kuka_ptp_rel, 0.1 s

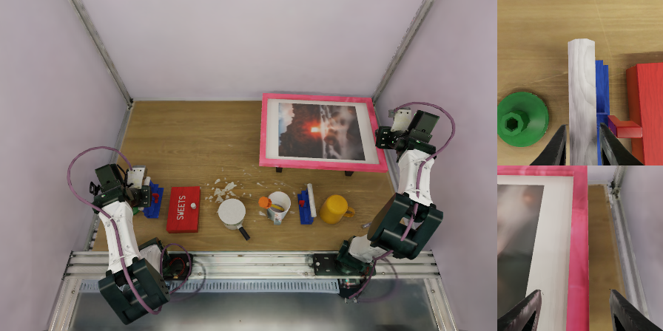R joints -28 83 69 -27 -19 -17, 391 -449 218, 77 -5 -63, -5 -100 1, 41. L joints 29 52 39 -50 14 25, 210 370 112, 50 -1 -87, -1 -100 1, 16. Camera -173 16 950, 51 0 -86, 0 -100 0

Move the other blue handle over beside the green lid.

R: PTP_REL {A1 -0.02, A2 -0.02, A3 0.06, A4 -0.08, A5 -0.01, A6 -0.01}
R: GRIP(42.0)
L: PTP_REL {A1 -0.05, A2 0.02, A3 0.07, A4 0.05, A5 -0.02, A6 -0.04}
L: GRIP(0.0)
